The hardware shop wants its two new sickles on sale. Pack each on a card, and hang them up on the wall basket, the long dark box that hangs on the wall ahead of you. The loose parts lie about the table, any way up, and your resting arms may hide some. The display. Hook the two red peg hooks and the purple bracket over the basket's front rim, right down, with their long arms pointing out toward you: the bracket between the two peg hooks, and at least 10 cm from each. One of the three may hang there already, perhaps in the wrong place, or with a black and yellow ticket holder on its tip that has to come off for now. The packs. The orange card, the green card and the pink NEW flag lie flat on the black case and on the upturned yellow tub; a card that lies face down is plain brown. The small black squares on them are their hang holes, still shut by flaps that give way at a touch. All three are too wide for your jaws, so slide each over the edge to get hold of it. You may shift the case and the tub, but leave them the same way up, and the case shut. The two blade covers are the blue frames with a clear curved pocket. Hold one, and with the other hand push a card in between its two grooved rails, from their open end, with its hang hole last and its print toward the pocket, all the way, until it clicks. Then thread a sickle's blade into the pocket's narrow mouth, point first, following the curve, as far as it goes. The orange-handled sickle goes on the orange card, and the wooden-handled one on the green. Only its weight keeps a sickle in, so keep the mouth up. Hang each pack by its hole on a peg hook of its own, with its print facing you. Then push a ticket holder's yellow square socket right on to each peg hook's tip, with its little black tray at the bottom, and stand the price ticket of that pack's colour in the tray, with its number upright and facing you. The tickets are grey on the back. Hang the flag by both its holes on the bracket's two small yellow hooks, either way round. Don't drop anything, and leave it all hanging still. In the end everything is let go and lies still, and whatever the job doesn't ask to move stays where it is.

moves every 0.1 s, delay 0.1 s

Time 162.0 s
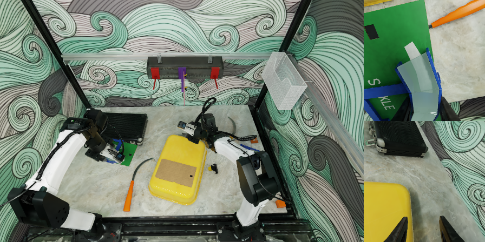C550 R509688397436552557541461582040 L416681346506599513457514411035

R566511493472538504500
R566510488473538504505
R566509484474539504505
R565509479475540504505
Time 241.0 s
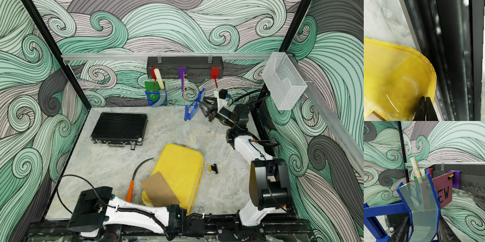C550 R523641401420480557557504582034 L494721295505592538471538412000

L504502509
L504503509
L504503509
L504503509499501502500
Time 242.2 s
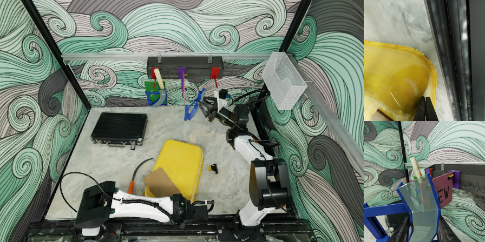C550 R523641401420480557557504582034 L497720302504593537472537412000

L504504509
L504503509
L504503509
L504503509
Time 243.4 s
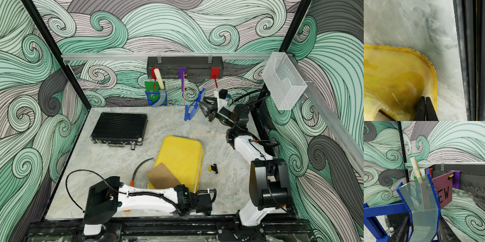C550 R523641401420480557557504582034 L501719309504593537471537411000

L504504510
L504504510
L504504509
L502504507
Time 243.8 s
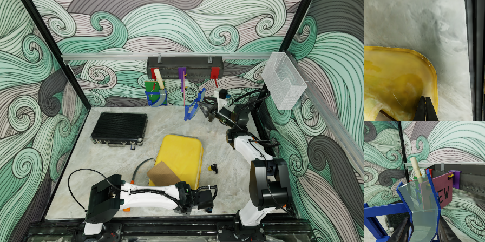C550 R523641401420480557557504582034 L503719312504593537471537412000

L501504504
L500504502
L500504502
L500504502
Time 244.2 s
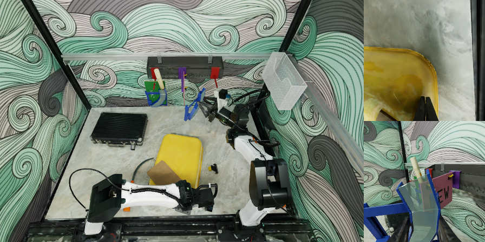C550 R523641401420480557557504582034 L503719313504593537471537412000

L500504502
L499504502
L499503502
L500502501
hold
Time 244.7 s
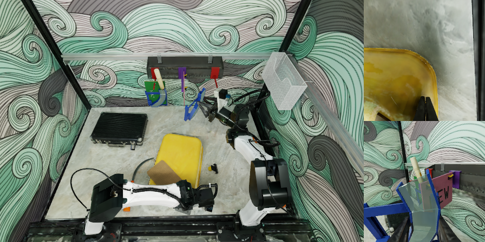C550 R523641401420480557557504582034 L503720313503593537470536412000

hold
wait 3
L494495488
L489490476
L487473475
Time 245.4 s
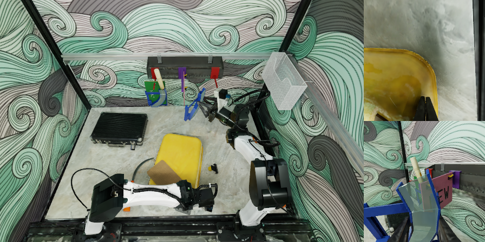C550 R523641401420480557557504582034 L503721313503593537470536412000

L487455476
L489438484500498498514
L491429491501497498506
L482450490510491502506
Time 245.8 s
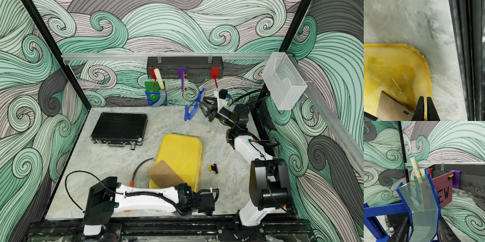C550 R523641401420480557557504582034 L502711308504593538470537412006

L471475487518485507500
L465494485526483508511
L467499488532482505509
L472500493537484500512
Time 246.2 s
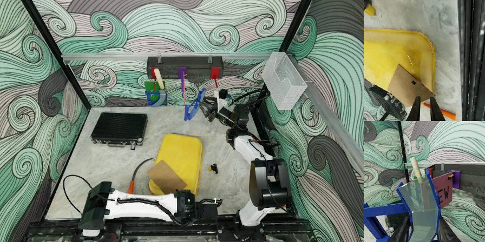C550 R523641401420480557557504582034 L498703304497583556479554418015

L477496495540487496507
L481496497542492491508
L483497497543496487505
L481504498541501486500
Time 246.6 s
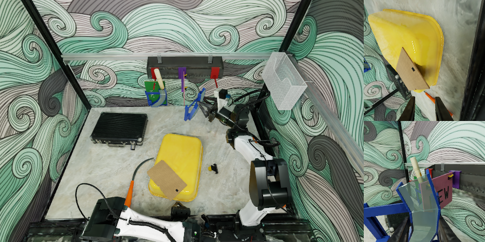C550 R523641401420480557557504582034 L494706303494557582488581442026

L482509498540506484500
L487510510530507486500
L494510522521506488500
L500501519512504490500
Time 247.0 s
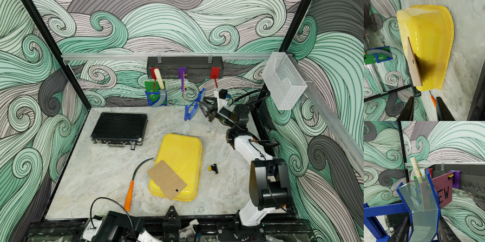C550 R523641401420480557557504582034 L489713305502529596493596471026

L502497513507503493500
L502495503505503496500
L499496500503503499500
L497496499503502501500
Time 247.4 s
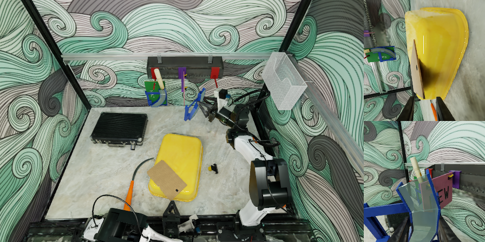C550 R523641401420480557557504582034 L491713309504525597501597475026

L496496499503502501500
L496496499502502502500
L496497499502501503500
L497497499
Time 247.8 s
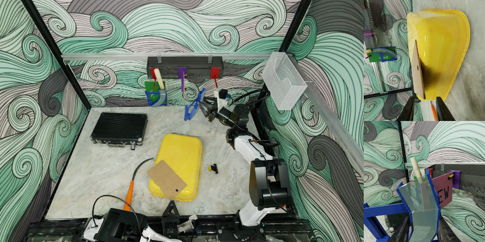C550 R523641401420480557557504582034 L490713309506523597500597477026

L499497499
hold
hold
hold
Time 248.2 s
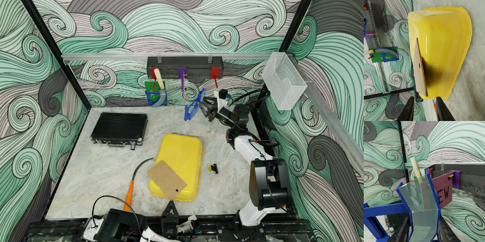C550 R523641401420480557557504582034 L489712309505522597498598478026

hold
hold
L501503508
L500505516
L500506517499500499500
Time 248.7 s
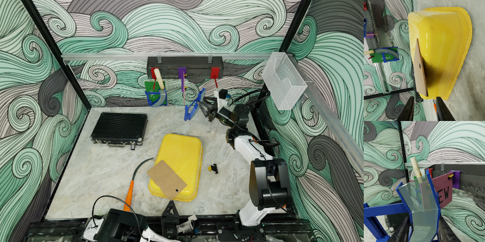C550 R523641401420480557557504582034 L490713310506522597498598478026

L499505519
L502500517499501496500
L503497515499501496500
L503497513500501496500
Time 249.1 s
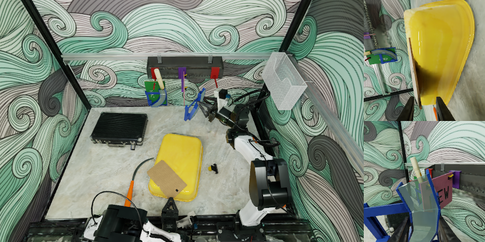C550 R523641401420480557557504582034 L489715315505523597496597477026

L504497512500501496500
L503498512500501497500
L502496512500500497500
L503495512500500496500
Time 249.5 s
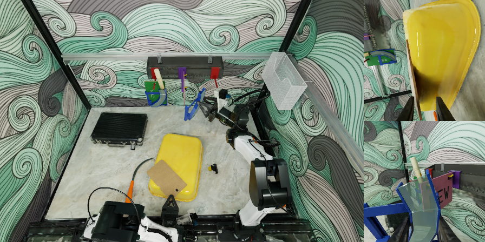C550 R523641401420480557557504582034 L489716317506523597496597477026

L502495509500500496500
L501495506500500496500
L502495505500500496500
L501495504500500497500
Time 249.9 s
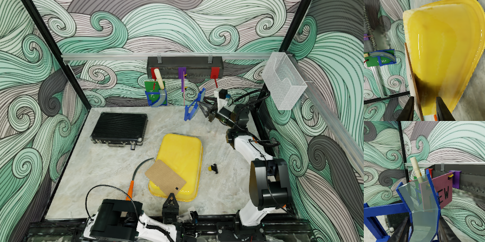C550 R523641401420480557557504582034 L490717319506523597496597477026

L500494504500499497500
L499494504500499497500
L499495504500499497500
L499496503
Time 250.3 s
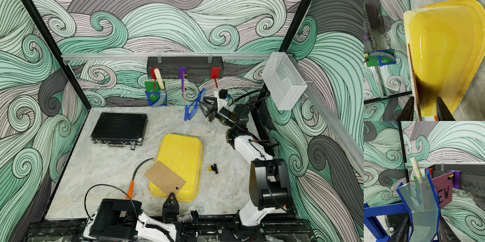C550 R523641401420480557557504582034 L490716320506523597498597477026

L500498501
hold
hold
hold
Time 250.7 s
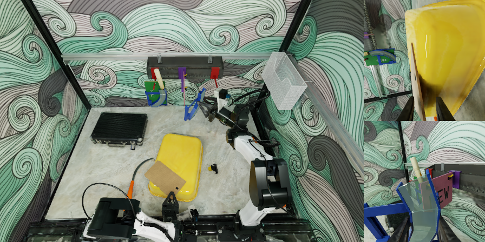C550 R523641401420480557557504582034 L490715320506523597499597477026

R494514487508495494490 L501500500500500500473
R489527475517491487490 L501500500500500500473
R484540463524487481490 L500501499500500500490
R481542458529484478490 L498514497493498499500
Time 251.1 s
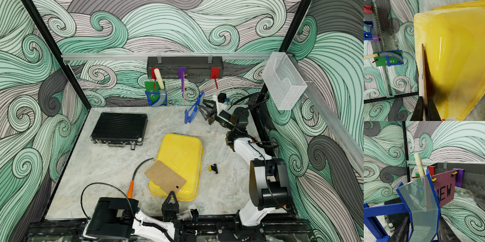C550 R521648397416482551553493585034 L490711321509516598497599484004

R480539455532483477490 L499514497493498498500
R478539454534482477490 L498514497493498499500
R483528466526486483490 L498499498494498499497
R489515478517491490490 L498483498494498498497
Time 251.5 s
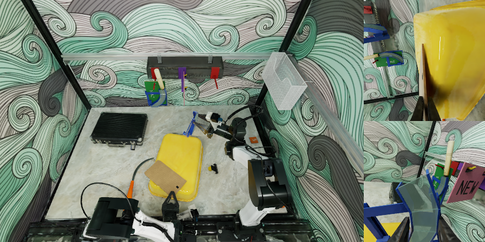C550 R516657387407488536537464586034 L490711321509516598496599484004

R495505489510495495490 L500464499493497493497
R497504493505497497490 L503447500492497488497
R498505494502498498490 L506432503492496479497
R498505495 L507424507494496472497
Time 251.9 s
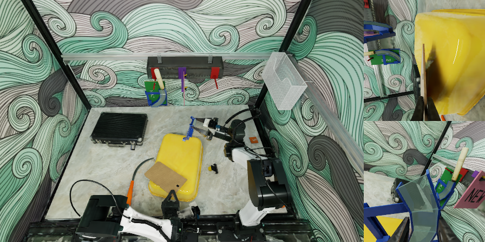C550 R515658384405490530531452582034 L492703320508525596507596474004

R498505496 L503415511496496469497
R498503497 L497410513498495468497
R499501498 L490408513499496467497
L485408513500496467498
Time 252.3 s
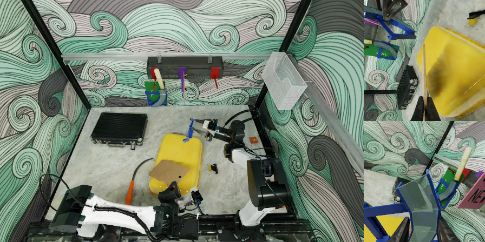C550 R514660383405491529530452582034 L496677321515534593546581463003

L481412515501496467498
L482412518502495466498
L487417520502495465498
L492420522502494465498
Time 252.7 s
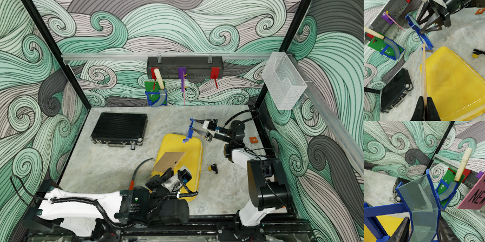C550 R514659382405491529529451582034 L493652325524532591573556461003

L494421523503494464498
L494420524504494463498
L491424525506495464498
L488426525508495465498
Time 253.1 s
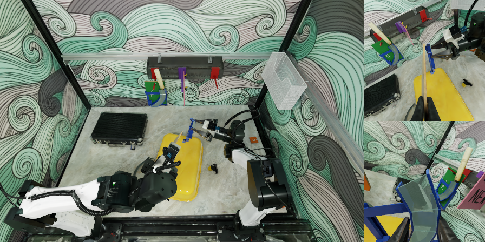C550 R514659382405491529529452582034 L494632332532524592589525462003

L494454526508495475498
L501482526507495484498
L502498518505496493498
L500499510504496498498
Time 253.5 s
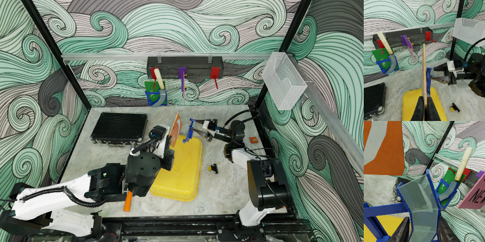C550 R514660382405491529529452583034 L495624339535515593593507464003

L496490505504496498498
L493489504504495499498
L492492504504494500498
L491493505503494501498
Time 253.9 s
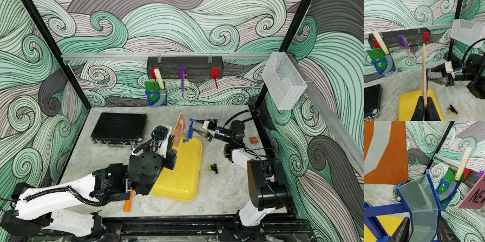C550 R514660382405491529529452583034 L496623339537513592593505463003

L491494505503494501498
L492496504502495501498
L494496503502496500498
L496498502
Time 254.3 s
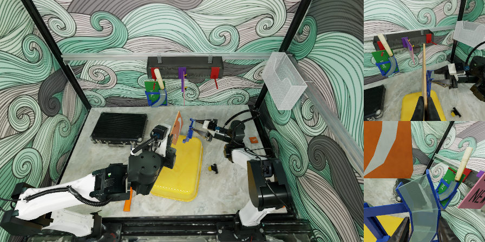C550 R514660382405491529529452583034 L495622340533511594594506466003

L498499501
hold
hold
hold
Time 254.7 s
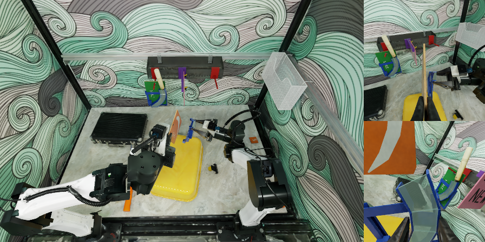C550 R514660382405491529530452583034 L494621341531510594595506468003

hold
L504505498504504498498
L508509497509507495498
L511509496512509493498
L512498496513509489498
L509484496511508488498
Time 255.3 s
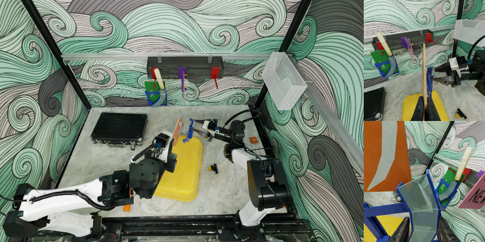C550 R514660382405491529530452583034 L496631340535504593593510464003

L507479495508506489498
L506479495505505491498
L507485494503504493498
L507494497502503496498
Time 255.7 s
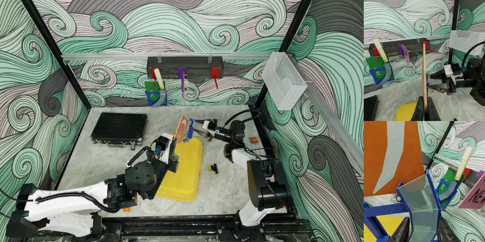C550 R514660382405491529530452583034 L498627340538495592593505462003

L507499499501503498498
L507504501
L508506500500503500498
L507506500500503501498
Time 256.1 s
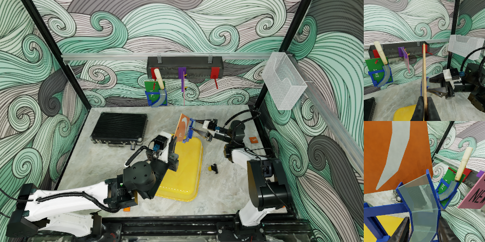C550 R514660382405491529530452583034 L498626340538494592593503462003

L507504499500503501498
L506503498500503501498
L506503498500503501498
L506503498500503501498
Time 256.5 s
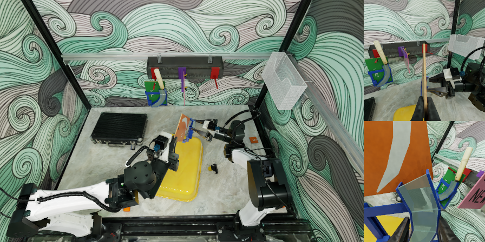C550 R514660382405491529530452583034 L498626341538494592593503462003

L505503498
L504503499
L503502499
L503501499
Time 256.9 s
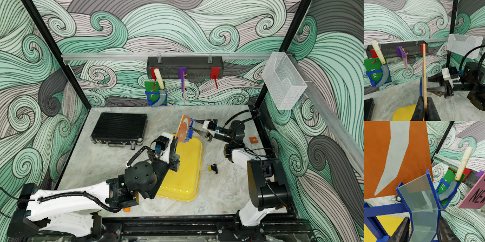C550 R514660383405491529530452583034 L499627340539494592592504461003

L502501499
L502501499
L502501499
L502500499
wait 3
L502504502
L502507505
L501510508500502499498
L501510510499501498498
L499509510498500497498
L498508511498499496498
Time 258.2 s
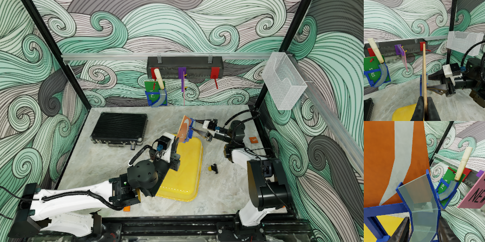C550 R514660383405491529530452583034 L500630343540495591591505460003

L499511512498499496498
L501514513498499498498
L502515513
R499499498 L503516513498498500498
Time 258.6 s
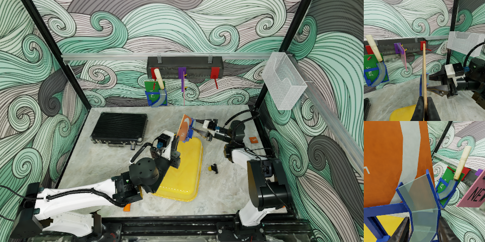C550 R515660383405491531531453583034 L500633346541494591591502459003

R498498497 L503518512498497501498
R496497496502497500490 L503519512498497502498
R495496495503496500490 L502521511498497502498
R494495494504496500490 L502522512498497502498
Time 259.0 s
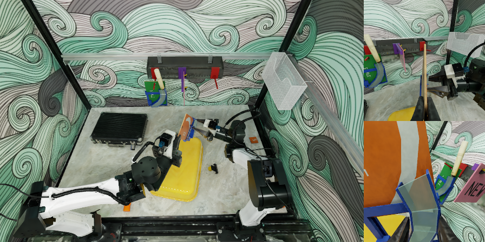C550 R516661385406492534534455583034 L501634348541493591591502459003

R493495493504495500490 L502523512497496502498
R493495492504494500490 L502525513497496502498
R491495491504494500490 L501525513496496502498
R490494490504494500490 L500524512496496502498
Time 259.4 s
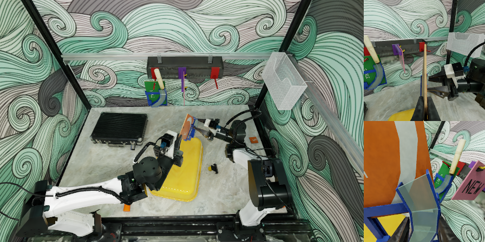C550 R518661385407492535535455582034 L502635349541491591591503459003

R489493490505493500490 L499523511495496502498
R489492489505493500490 L499522511495496502498
R489492489505493500490 L499522510495496502498
R489492489505493500490 L499522510495496502498
R489492489505492500490 L499521510495496502498
R489492489505492500490 L499522510495496502498
R489492488505492500490 L499522510495496502498
R489492488505492500490 L499518507494497502498
R489492488505492500490 L499514505494497503498
R489492488505492500490 L498510503493497503498
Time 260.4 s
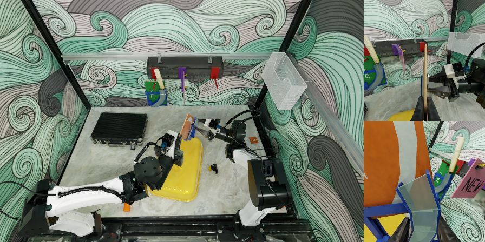C550 R518662386407492536535456582034 L502635349541491591591503460003

R489492489505493500490 L497506501493497503497
R494494494503496500490 L497497499494497502498
R498496497502498500490 L495490498495497501498
R498497498 L495491499496497501498
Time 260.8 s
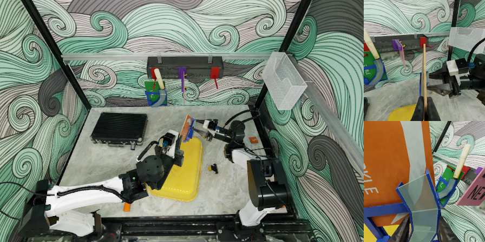C550 R515660383405491531531453583034 L503637350540497592592504460003

R499498499 L494491498496497500498
L495497502497497500498
L496501506498497500498
L496501505
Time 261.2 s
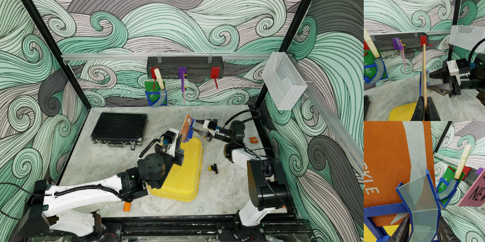C550 R515660383405491530531454583034 L503636350539499592592503461003

L497504506
L499507508
L499509509
L500511510
R499498499 L500513511
R498498498 L500514512
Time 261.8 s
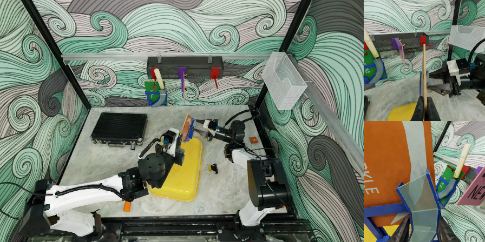C550 R515660384405491531531454583034 L503637351540499592592503460003

R497497498 L500515512499497501498
R496496497502498500490 L499514510499497501498
R495496495502497500490 L498513509498497501498
R495496495502497501490 L498513509498497501498
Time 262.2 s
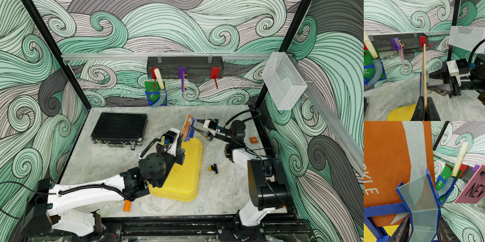C550 R516661384406492532532453582034 L503637351540497592592503460003

R495496495502497501490 L498513509498497502498
R495496495502497501490 L498513509498497502498
R495496495501497501490 L498513509498497502498
R495496495501497501490 L498513509497497502498
R495496495502496501490 L498513509497497502498
R495496495502496501490 L497511505498497501498
R495496495502496501490 L496509502499498500498
R495496495501496501490 L496509501
R494496495501496501490 L495509500500498500498
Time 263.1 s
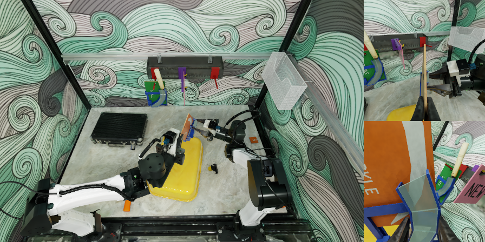C550 R516661384406492533533453582034 L503638351540496592592503460003

R494496495501496501490 L495509499
R495496495501496501490 L496510501
R495497496500497501490 L496511504499497501498
R496498496 L497513507499497501498
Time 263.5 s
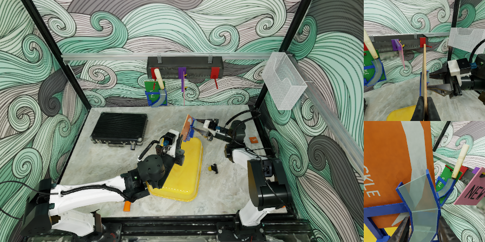C550 R516660384406491532532452581034 L503638351540495591592503460003

R496499496 L498513507498497501498
R496499496 L498513507498497501498
R496500497 L498512507498497501498
R497500497 L498512506498497501498
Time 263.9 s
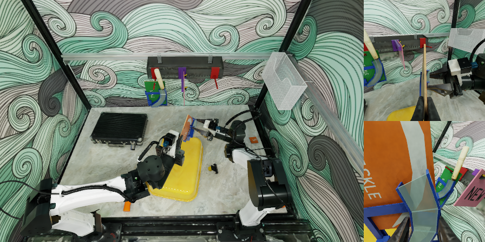C550 R516659384405490531532451581034 L503639351540494591592503460003

R497501498 L498512506498497501498
R497501498 L498511506497497501498
R497501498 L497511506497497501498
R497502498 L498511506497497501498
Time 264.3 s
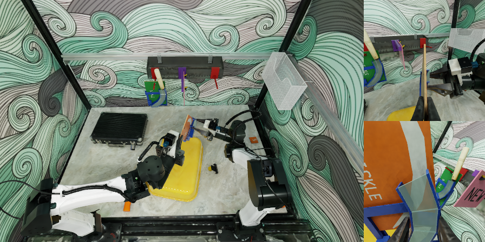C550 R515659383405490531531451581034 L503639351540494592592503460003

R497502498 L498511506497497501498
R497502498 L500522513498497501498
R498502498 L502532520498497501498
R498502498 L504538524499497501498
R498502499 L504538524499497501498
R499502500 L502531521
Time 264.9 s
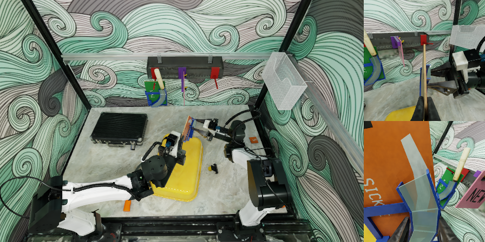C550 R515659383405490529530452582034 L504646356539494592592504461003

R501503502 L501523518
R502503502 L500514512
R501502501 L499513510
R499502499 L498506502
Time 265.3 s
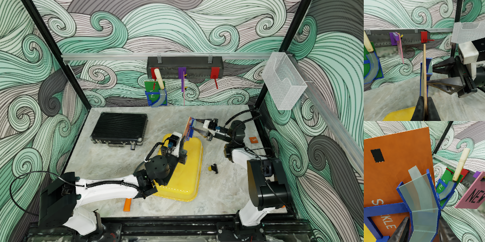C550 R515659383405490530531451581034 L506650359539492592592503461003

R499502499 L497499495498498502498
R499502499 L496493489499498502498
R499502499 L493487485499497502498
R500502500 L493488488499497502498
